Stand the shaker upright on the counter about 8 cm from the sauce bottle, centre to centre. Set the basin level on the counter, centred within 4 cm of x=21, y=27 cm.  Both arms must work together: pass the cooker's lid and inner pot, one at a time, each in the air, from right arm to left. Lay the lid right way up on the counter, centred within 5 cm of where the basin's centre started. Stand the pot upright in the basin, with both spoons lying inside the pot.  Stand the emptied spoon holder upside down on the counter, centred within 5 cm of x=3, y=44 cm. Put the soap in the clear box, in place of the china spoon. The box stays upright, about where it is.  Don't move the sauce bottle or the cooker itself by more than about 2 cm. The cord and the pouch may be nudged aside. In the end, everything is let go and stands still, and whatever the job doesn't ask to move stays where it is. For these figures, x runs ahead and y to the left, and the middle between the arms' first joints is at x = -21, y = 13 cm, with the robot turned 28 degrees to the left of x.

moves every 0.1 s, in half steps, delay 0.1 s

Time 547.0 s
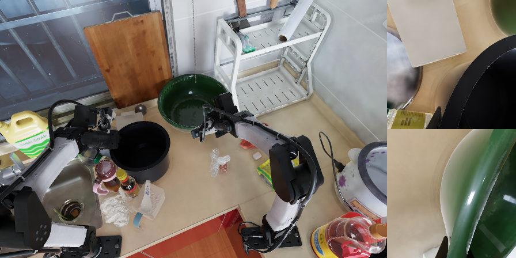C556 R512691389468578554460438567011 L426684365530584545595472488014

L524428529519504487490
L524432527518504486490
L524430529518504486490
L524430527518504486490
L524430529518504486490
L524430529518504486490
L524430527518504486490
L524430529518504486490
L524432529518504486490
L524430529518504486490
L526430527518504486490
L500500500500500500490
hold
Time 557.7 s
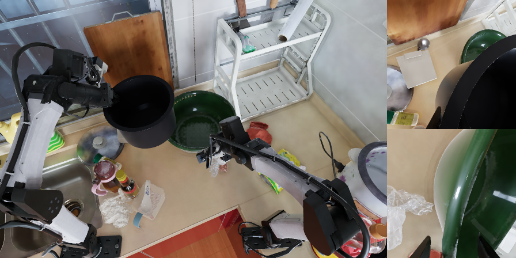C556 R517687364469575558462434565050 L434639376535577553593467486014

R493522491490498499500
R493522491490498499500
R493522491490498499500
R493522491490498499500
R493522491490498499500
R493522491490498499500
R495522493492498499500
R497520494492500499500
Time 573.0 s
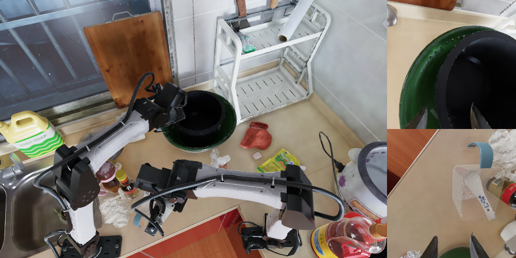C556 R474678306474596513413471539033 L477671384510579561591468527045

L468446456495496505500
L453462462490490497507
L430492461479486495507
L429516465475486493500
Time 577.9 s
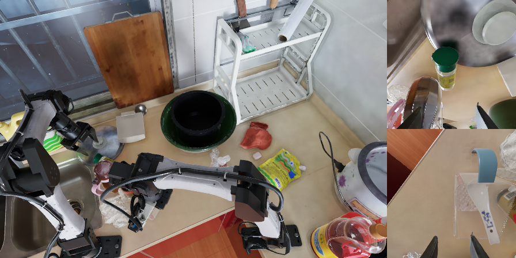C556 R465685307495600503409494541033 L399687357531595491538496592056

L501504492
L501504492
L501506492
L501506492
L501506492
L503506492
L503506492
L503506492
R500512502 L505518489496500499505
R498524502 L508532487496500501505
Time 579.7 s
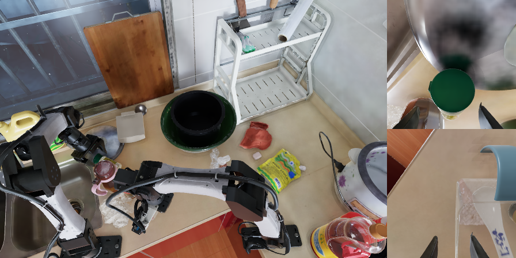C556 R465697307496600503409495541033 L402705354531594489539498592062

R496516501 L517514492
R494516501 L518516496
R494516501 L517518494
R494510501 L515512494
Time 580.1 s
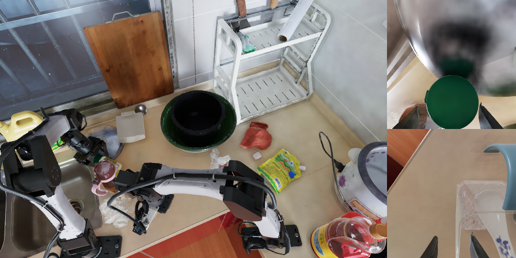C556 R465700308496600503409495541033 L403708353531594490539497592062

R494504501 L515514492
R494500501 L517516494
R494500501 L517520492
R496500501 L517518494
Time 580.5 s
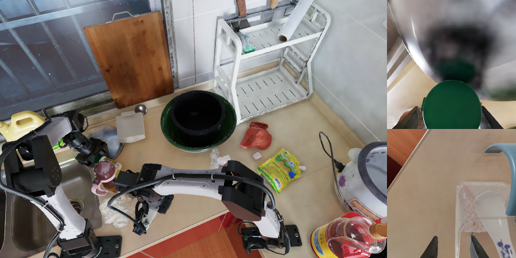C556 R465701308496600503409495541033 L404710353531595490539497592062

L515514492
L513510492
R496500501 L513508492
L511506494
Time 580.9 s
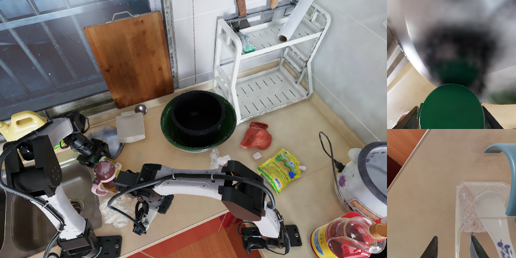C556 R465701308496600503409495541033 L404711353531595490539497592062

L511506494
L511506494
L511506494
L511506494
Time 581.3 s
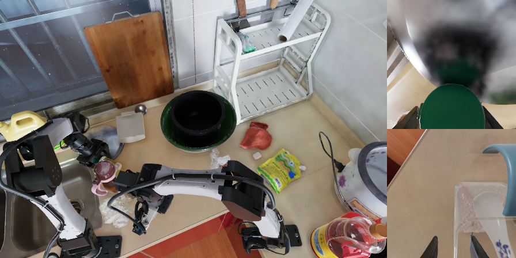C556 R465701308495600503409495541033 L405711353531595490539497592062

L510506497
L506504497
hold
hold
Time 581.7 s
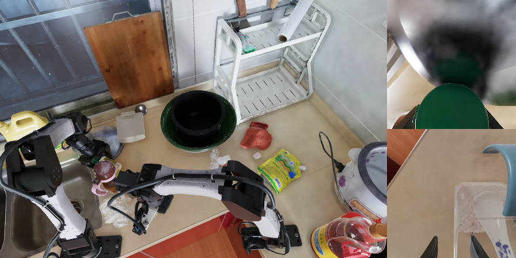C556 R465701308495600503409495541033 L406711352531594489538498592062

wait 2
R500500500500500500494 L500500500500500500494
R500500500500500500494 L500498500500500500494
R500500500500500500488 L500498500500500500488
R500500500500500500488 L500498500500500500488
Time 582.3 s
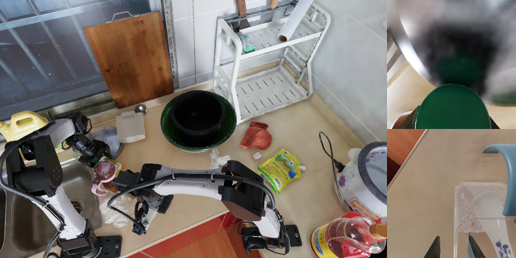C556 R465701308495600503409495541023 L406712352531594489538498592053

R500500500500500500488 L500498500500500500488
R500500500500500500490 L500498500500500500488
R500500500500500500492 L500500500500500500488
R500500500500500500495 L500500502500500500488
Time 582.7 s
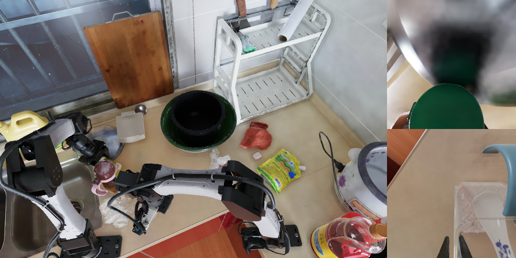C556 R465701308495600503409494541004 L406712352531594489538498592040

L500498502500500500494
L500498500500500500494
L500500502500500500494
L500500502500500500504
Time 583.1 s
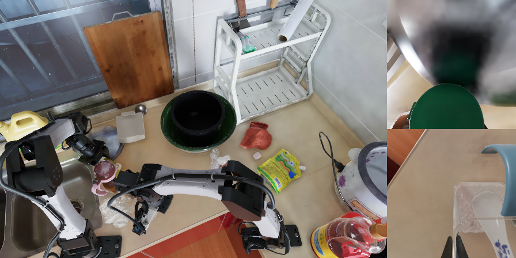C556 R465701308495600503409494541003 L406712352531594489538498592039

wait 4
R508486501 L497476508
R515474504500502500500 L496454515502500500500
R528468510500514502500 L496436531512508496500
R541464517500524502500 L497430541522516495500
R551466522500538502500 L504438544531528492500
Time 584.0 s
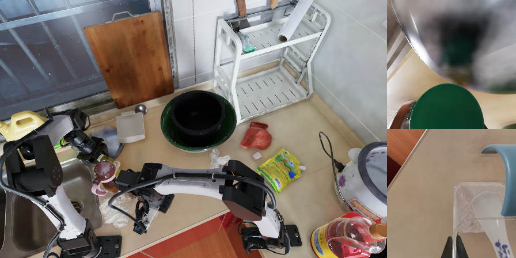C556 R466701308496600502410496543003 L406706354532594488539498592039

R550466526503546504500 L507446541537534489500
R550468526505552505500 L509450539541540489500
R548468528505554507500 L512448543545542488500
R548470528505556507500 L510444545549542488500
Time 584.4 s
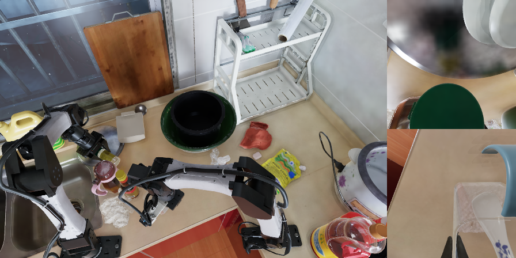C556 R475700311500600501420499561003 L407703357536593493551486585039

R545472532507556507500 L510440547551544487500
R532484526509546509500 L512440545551544487500
R519494522509534509500 L512440545553544487500
R510498515509522507500 L513438541553544487500
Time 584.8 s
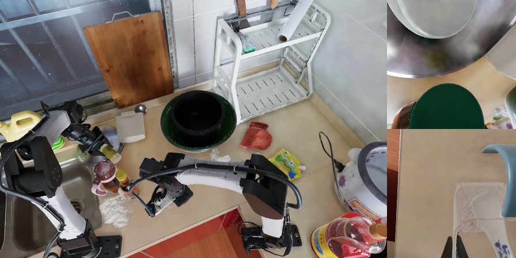C556 R482700315499600503438497578003 L410700362544590502566466567039

R509502511506514503500 L515438538553544487500
R509500511504510501500 L517436538555544487500
R509498509504508499500 L517436536555542487500
R509498507502508500500 L517436534555542487500
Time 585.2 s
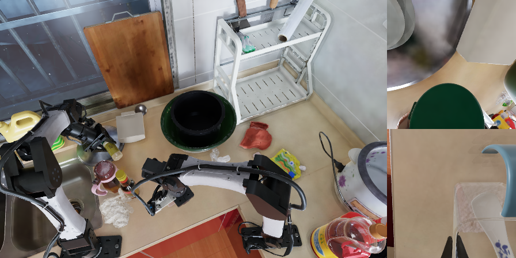C556 R482701315497600504440495580003 L414697366552585508574451545039

R509498507502508500500 L518436532555542487500
R509498507502508500500 L520438528555542487500
R509498507502508500500 L520438528557542487500
R509498507502508500500 L521438523557544487500
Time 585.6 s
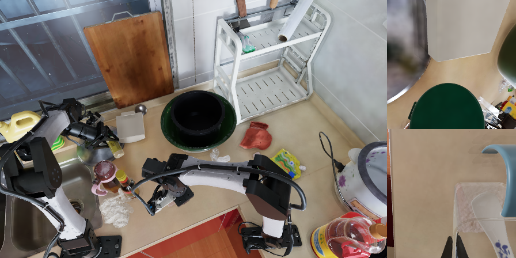C556 R483701316497600504441495581003 L417694368560579512577439521039

R507498505502506500500 L525438521555544487500
R504498503 L526440517555544487500
L528440516555542487500
L530444512555542487500
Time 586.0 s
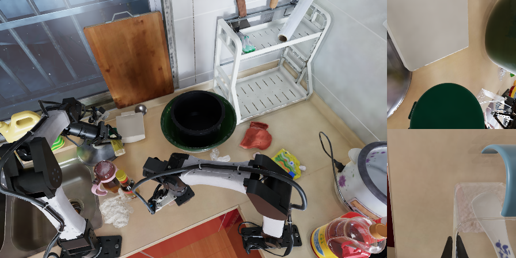C556 R483701316497600505443495582003 L421691369567573514574433494039

L532446510554544485500
L537446505554546485500
L539450503553546485500
L540452501553544485500
